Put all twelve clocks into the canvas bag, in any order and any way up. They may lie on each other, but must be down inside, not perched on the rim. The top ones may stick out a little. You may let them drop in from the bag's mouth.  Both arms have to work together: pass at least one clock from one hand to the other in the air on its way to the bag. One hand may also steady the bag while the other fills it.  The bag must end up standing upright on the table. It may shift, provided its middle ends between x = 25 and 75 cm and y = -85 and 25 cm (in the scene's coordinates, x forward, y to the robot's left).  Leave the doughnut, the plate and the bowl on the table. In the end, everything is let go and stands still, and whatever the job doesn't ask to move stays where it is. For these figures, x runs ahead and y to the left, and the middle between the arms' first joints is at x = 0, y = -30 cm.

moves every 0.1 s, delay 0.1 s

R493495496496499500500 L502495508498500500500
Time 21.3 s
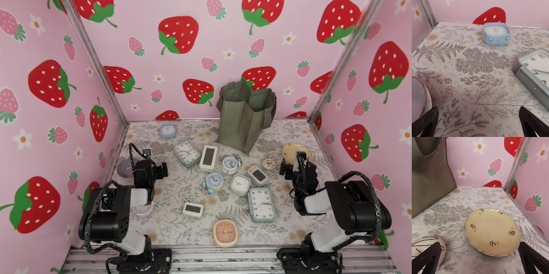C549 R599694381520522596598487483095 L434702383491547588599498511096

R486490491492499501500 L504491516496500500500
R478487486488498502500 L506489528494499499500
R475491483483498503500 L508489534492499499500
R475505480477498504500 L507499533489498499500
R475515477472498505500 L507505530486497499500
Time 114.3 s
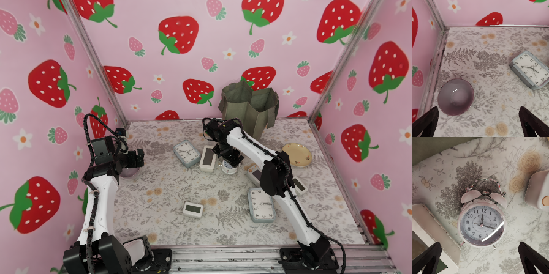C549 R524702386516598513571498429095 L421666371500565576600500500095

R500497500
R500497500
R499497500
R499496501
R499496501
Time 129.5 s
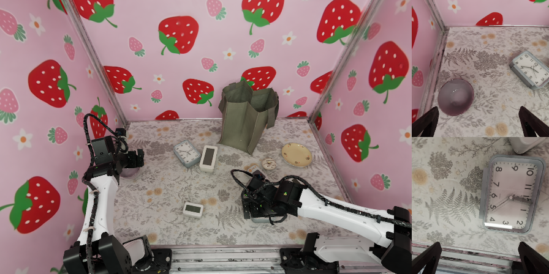C549 R547695320491597525599507508095 L421665371500565576600500500095

R535524479502507492500
R530518485503505493500
R525512492503504493500
R518506497504503494500
R515504500503502495500
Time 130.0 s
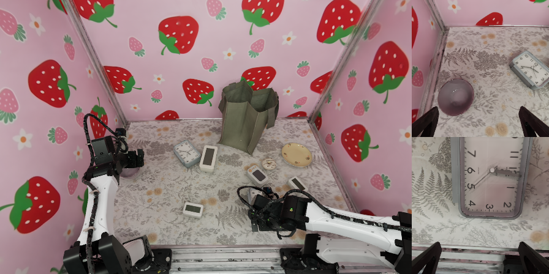C549 R554701314496597524600503503095 L421665371500565576600500500095

R515503500503501495500
R515503500503501495500
R514503500503501495500
R514503501503501495500
R512502500502500495500
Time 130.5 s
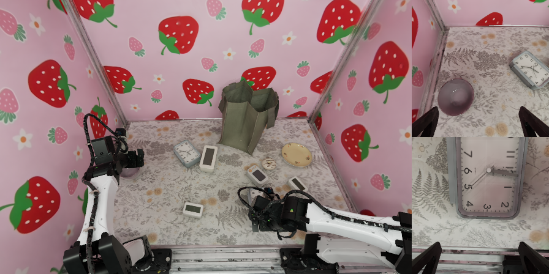C549 R555702314498597526600502501095 L421665371500565576600500500095

R508501500502499497500
R504500500
R502501500
hold
hold
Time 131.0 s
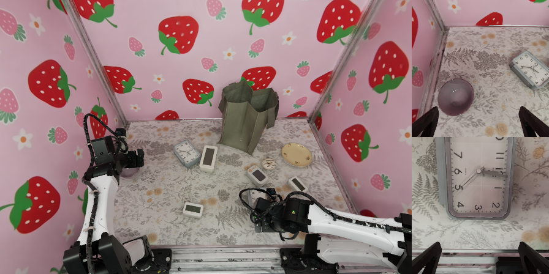C549 R558702314500596528600499502095 L421665371500565576600500500095

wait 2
R498510501499501500500
R496519503499502500500
R495524505
R492523507
R491518508501502504500
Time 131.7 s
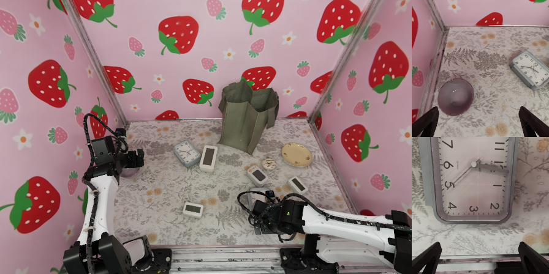C549 R559709314504596526600495501095 L421665371500565576600500500095

R490516509501501504500
R491515508501500504500
R492515509501500504500
R493515508501500503500
R492515508501500503500
